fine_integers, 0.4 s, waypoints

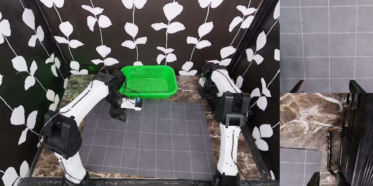R 483 -355 70, 7 -16 -99, 12 -98 16, 23. L 303 121 170, -4 -30 -95, -100 9 2, 64. Camera -124 40 860, 63 1 -77, 1 -100 0
48341,-35547,6983,29740,1835,885,2325,30302,12109,17030,19544,-21306,2844,6427

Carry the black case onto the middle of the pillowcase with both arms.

49546,-36723,692,29685,2078,1289,2288,30369,12088,17036,19549,-21318,2882,6491
